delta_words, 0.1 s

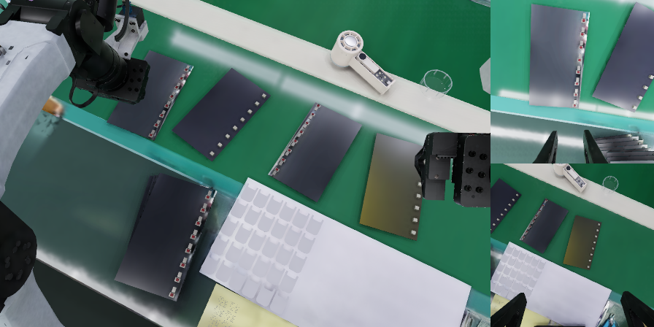R 248 391 159, 2 89 47, 100 -1 -3, 95. L -197 562 362, 7 96 25, 96 0 -27, 28. Camera 699, 0 93 37, 100 0 0

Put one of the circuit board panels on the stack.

L right 15 down 31 away 27 tipnear 2 cw 2 tipleft 1 close 1
